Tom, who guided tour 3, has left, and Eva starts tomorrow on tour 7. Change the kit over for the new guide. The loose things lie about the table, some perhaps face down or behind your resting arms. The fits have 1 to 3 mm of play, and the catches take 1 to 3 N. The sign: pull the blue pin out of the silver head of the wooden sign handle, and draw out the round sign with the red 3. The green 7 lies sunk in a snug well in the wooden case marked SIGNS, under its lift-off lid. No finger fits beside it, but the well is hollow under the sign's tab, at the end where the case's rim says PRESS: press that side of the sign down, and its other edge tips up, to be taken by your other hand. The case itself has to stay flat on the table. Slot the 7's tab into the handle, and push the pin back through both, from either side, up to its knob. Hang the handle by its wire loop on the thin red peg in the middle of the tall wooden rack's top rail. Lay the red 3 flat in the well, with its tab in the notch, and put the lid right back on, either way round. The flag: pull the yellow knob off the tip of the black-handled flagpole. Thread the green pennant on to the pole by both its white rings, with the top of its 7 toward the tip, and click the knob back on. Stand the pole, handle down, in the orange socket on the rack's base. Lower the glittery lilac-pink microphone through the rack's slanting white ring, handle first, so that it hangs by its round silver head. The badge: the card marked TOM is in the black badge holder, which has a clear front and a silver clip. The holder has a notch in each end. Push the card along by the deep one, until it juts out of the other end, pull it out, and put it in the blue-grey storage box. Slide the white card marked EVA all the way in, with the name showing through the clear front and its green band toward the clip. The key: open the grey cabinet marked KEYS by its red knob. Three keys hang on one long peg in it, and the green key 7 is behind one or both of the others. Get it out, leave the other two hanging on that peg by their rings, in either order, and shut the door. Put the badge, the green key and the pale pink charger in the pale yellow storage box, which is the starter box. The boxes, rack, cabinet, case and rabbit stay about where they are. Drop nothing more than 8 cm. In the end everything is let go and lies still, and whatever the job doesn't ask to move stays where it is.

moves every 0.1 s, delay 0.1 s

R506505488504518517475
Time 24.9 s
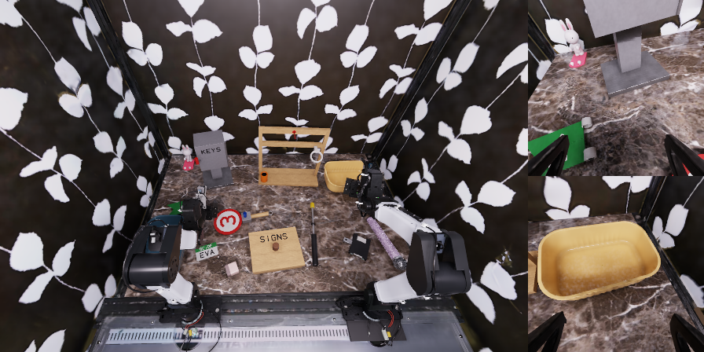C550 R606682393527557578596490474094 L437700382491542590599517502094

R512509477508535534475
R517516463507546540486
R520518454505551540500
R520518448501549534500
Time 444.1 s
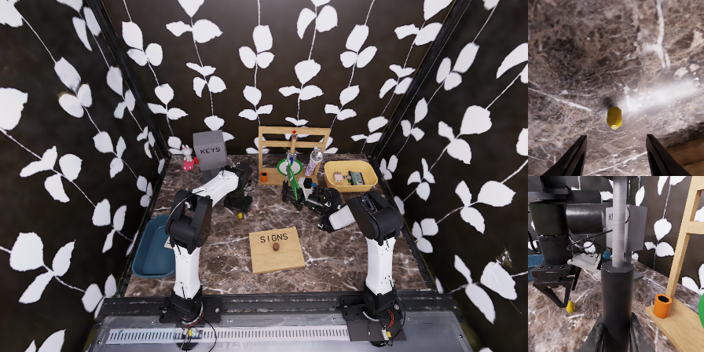C550 R523682385408493539539500592022 L476707371500600502595500468058

L499501498
hold
hold
hold
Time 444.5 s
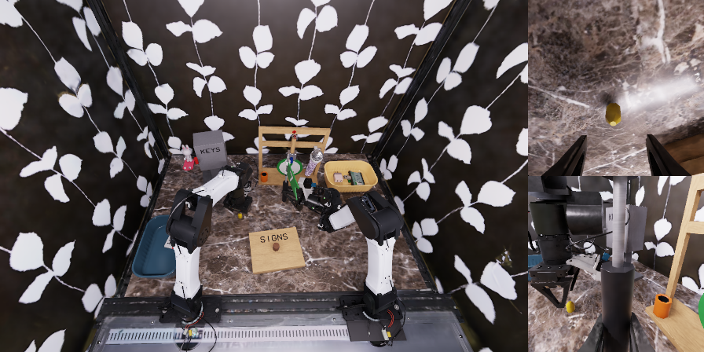C550 R523682385408493539539500592022 L476707370500600500595500468058

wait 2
L499510502
L498521503
L498527504
L498530502
L500524501
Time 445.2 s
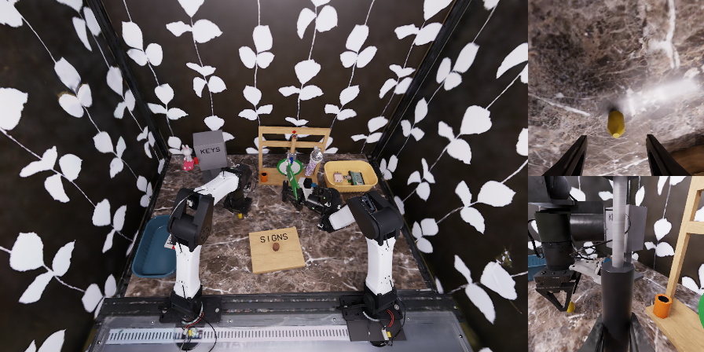C550 R523682385408493539539500592022 L475713371500600499595500468058

L501517501
L501511500
L500508499
L499507497
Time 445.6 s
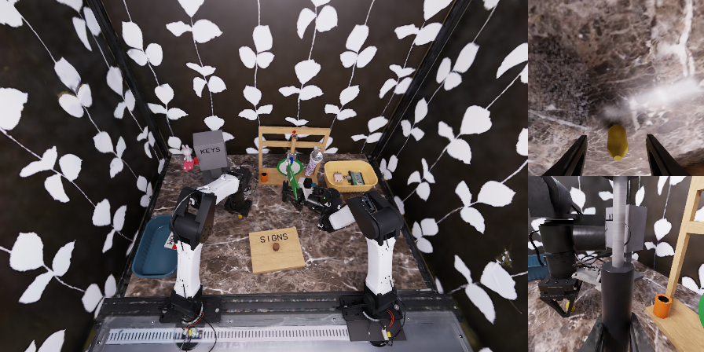C550 R523682385408493539539500592022 L476716372500600501595500468058

L499506497
L499505496
L499505497
L499505497
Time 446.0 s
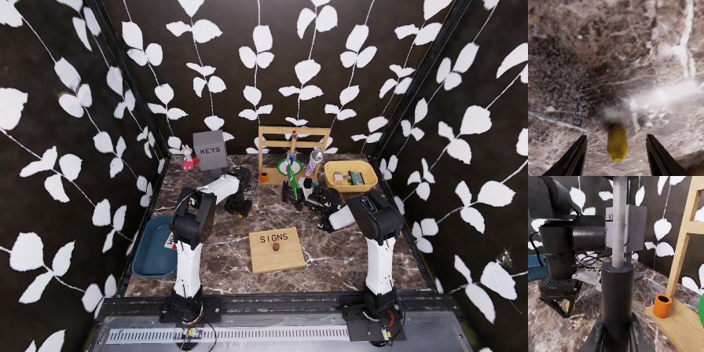C550 R523682385408493539539500592022 L476716372500600501595500468058

L500504497
L500502499
hold
hold
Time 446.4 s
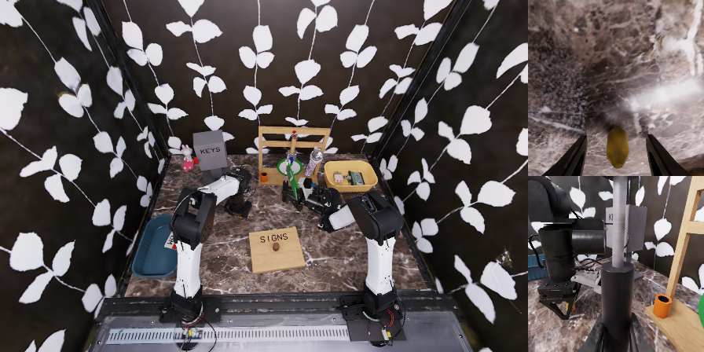C550 R523682385408493539539500592022 L475717371500600500595500468058

hold
hold
L500499499500500500460
L500499499500500500460
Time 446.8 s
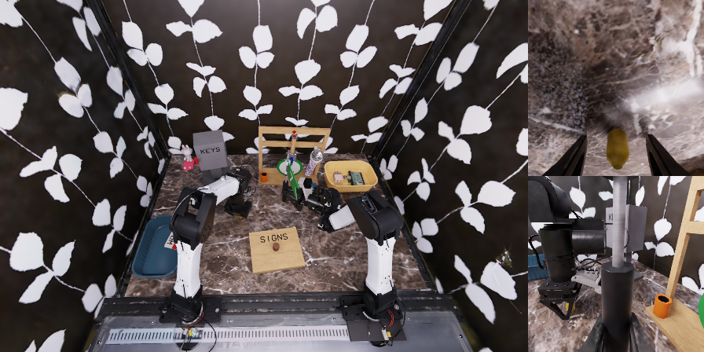C550 R523682385408493539539500592022 L475717371500600500595500468040

L500499500500500500469
L500499500500500500489
L500499500500500500490
L500499500500500500490
